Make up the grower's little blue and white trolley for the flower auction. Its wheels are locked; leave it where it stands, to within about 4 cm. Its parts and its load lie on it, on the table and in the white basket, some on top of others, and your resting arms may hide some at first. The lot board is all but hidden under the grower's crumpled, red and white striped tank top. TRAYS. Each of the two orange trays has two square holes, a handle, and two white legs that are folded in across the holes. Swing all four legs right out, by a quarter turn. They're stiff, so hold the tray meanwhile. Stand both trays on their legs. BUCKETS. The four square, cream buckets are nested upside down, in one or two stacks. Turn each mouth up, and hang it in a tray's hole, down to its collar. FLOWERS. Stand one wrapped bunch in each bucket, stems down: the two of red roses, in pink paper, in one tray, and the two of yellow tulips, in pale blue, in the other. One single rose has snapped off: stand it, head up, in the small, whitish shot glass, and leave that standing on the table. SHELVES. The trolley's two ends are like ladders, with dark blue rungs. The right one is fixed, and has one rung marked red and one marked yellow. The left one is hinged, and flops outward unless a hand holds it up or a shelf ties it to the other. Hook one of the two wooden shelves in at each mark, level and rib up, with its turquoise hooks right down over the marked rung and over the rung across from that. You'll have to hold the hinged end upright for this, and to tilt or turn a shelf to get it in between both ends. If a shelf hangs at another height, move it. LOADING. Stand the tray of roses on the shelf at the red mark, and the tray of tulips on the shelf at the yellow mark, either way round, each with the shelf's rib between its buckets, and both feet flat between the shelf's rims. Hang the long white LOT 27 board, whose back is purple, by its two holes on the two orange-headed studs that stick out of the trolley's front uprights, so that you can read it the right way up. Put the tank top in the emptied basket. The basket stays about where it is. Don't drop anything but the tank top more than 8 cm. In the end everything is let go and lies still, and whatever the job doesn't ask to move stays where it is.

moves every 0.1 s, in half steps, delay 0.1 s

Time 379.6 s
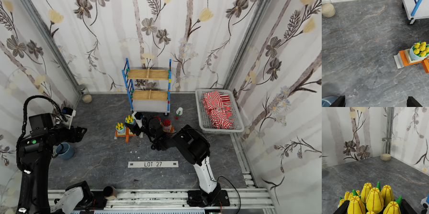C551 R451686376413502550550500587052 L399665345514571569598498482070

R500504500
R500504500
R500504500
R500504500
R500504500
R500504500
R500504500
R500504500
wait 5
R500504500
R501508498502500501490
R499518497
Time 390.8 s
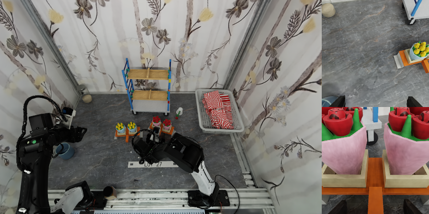C551 R497717370532534588594500466060 L399665345514571569598498482070

hold
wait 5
R502498501502500501460
R502498501502500501460
R500498500502500501464
R497496501502500501485
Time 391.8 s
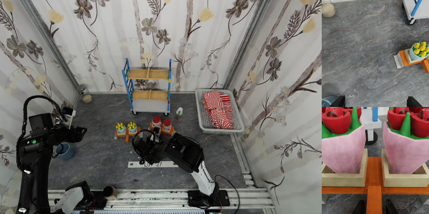C551 R498718370532534588594500466017 L399665345514571569598498482070

R498496499502500501493
R498496499502500501493
R500496500502500501493
R500496500
R497496501
R500496500501502498490
R500496500
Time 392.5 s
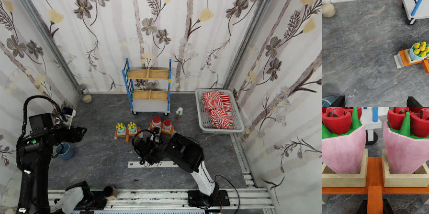C551 R498718370532534589594500466014 L399665345514571569598498482070

R503486499499502497490
R505478498498502495490
R506452496497502492490
R506428496497500492490
R494402510498500495490
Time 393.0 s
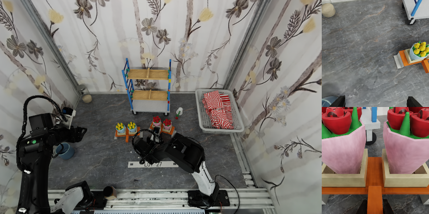C551 R499716370533535588594497466014 L399665345514571569598498482070

R477384525
R459374548
R454374559501500503490
R448374557500490504490
R441376549501482509490
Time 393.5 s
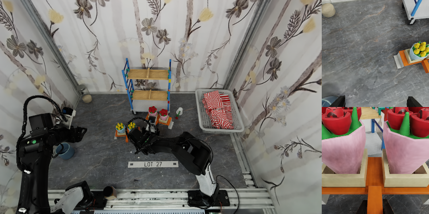C551 R492696377532534588594498466014 L399665345514571569598498482070

R428386518501458507490
R415384495506440507490
R436400508507446505490
R455422529508460506490
R471452538507478505490
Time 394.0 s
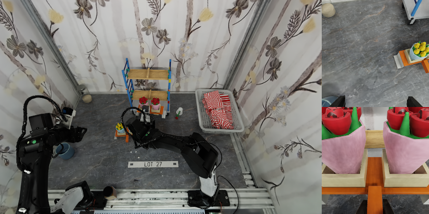C551 R482681381512535593599498488014 L399665345514571569598498482070

R487470536505488504490
R487468525505494509490
R480468518506494511490
R478468512508494512490
R478468512508496512490
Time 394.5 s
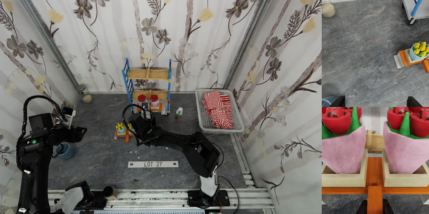C551 R482680384508536593600494493014 L399665345514571569598498482070

R478468512507496514490
R479468513507496514490
R481472509507498514490
R488482508505498509490
R494494504
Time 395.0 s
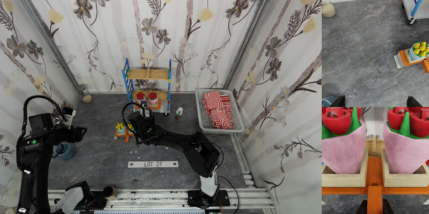C551 R480677385506534594600498495014 L399665345514571569598498482070

hold
hold
hold
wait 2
R502498501504500502490
R501494503506500502490
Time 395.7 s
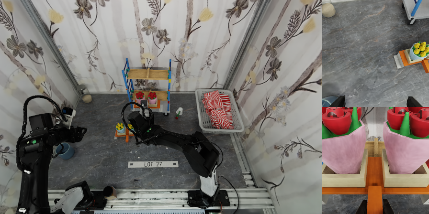C551 R479676386504533594600500495014 L399665345514571569598498482070

R503498519506500500490
R507506531
R508512553502498494490
R505512567500498496490
R499500575
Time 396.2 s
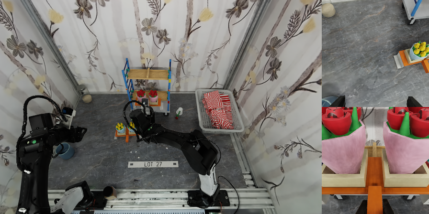C551 R480677392505531595600500494014 L399665345514571569598498482070

R495492576
R494488573
R494492573501494498490
R495498569
R497500566
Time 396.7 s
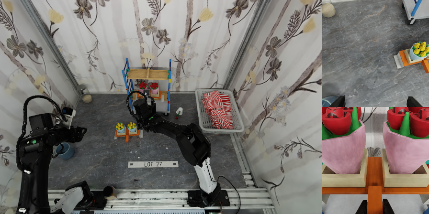C551 R481677408506530595600501494014 L399665345514571569598498482070

R497506549497496497490
R496508535
R494508515
R491506505
R494504500
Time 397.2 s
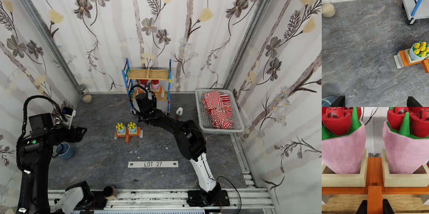C551 R482677417506530595600500494014 L399665345514571569598498482070

R494502500
R496502498
R496502498
hold
hold
hold
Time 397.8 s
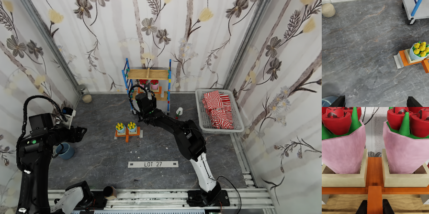C551 R481678417505531595600499495014 L399665345514571569598498482070

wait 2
R498502499502502501490
R498504499
R497514501
R501520503
R501518503
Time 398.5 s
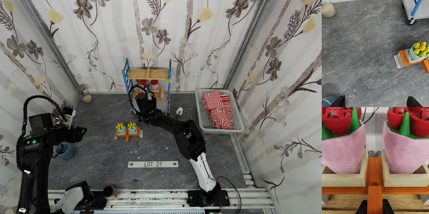C551 R481679417505532595600499495014 L399665345514571569598498482070

R502516501501504503490
R503512499
R503510497
R505506498
R505506498
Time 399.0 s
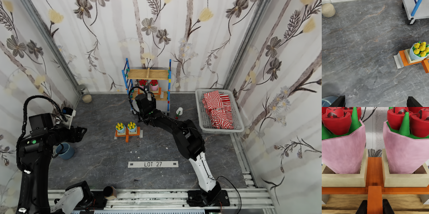C551 R481681418505532595600499495014 L399665345514571569598498482070

R505508498
R505506498
R505506498
R505508498
R505510498
R503510497
R501506498
hold
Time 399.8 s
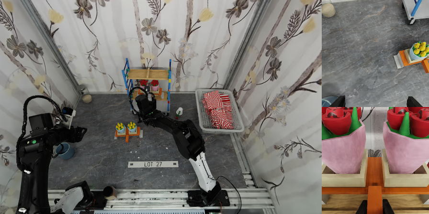C551 R481681418506531595600500493014 L399665345514571569598498482070

hold
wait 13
R500502496499500497520
R500500494499500497520
R501496470499502497516
R504490448
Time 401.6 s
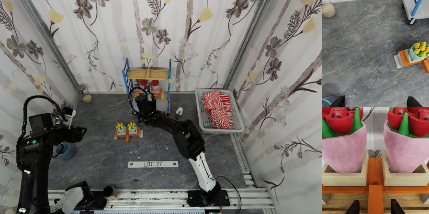C551 R481681417507531595600500493032 L399665345514571569598498482070

R504474413
R504438391
R520422394504506510500
R539434406503508514500
R590492435493516512531
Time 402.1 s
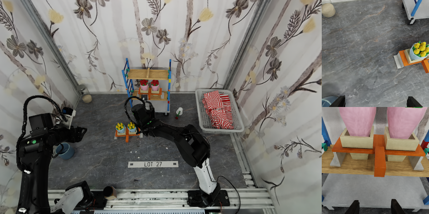C551 R479681399506533594600497495032 L399665345514571569598498482070

R629546456484522506531
R654578468479528504517
R660584475476530505500
R639574499477528508500
R615568521478526512500
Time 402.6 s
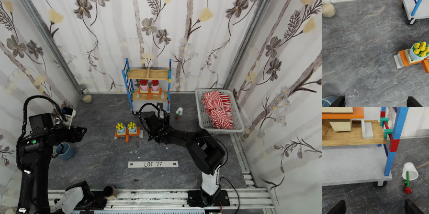C551 R504693391519542589598496481063 L399665345514571569598498482070

R597568547479526515500
R592584555477526514500
R577594564476520510500
R566582571481514509500
R545556560488508508500
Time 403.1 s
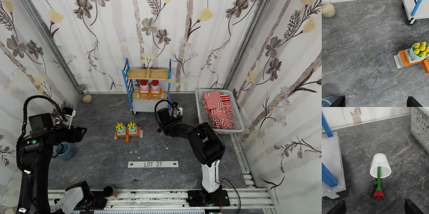C551 R525708400533553578593498462063 L399665345514571569598498482070

R527536550493502506500
R509516532
R498502521
R495496513
R494494510
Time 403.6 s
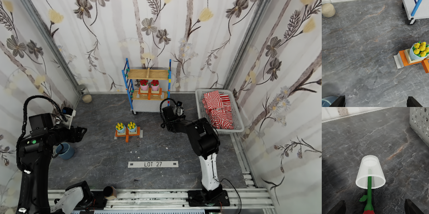C551 R531715406535556575591499458063 L399665345514571569598498482070

R496496509
R496496509
R497498507
hold
R505508498
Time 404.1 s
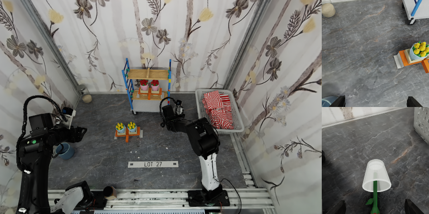C551 R529713408533556576592501460063 L399665345514571569598498482070

R506510496
R506506496
R503502497
hold
hold
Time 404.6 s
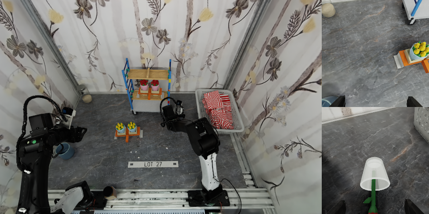C551 R530714407533557575592500460063 L399665345514571569598498482070

hold
R500504511501496503500
R499508523501490503500
R508518538498486504500
R512524550498484504500
R512522550501486503500
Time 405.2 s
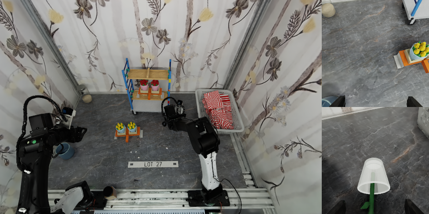C551 R532717410531559575593499463063 L399665345514571569598498482070

R507518546504490502500
R499514543506494502500
R496512542506496502500
R496506535507496503500
R499502528506498502500
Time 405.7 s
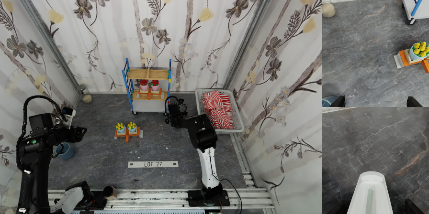C551 R535723417528561574594498466063 L399665345514571569598498482070

R499496519506498502500
R496492516506498502500
R494492510506498502500
R494492508506498502500
R494492508506498502500
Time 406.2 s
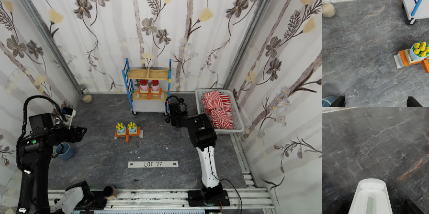C551 R536724419528561574594498466063 L399665345514571569598498482070

R494492508506500502500
R495494507
R496496505
R497498503
hold
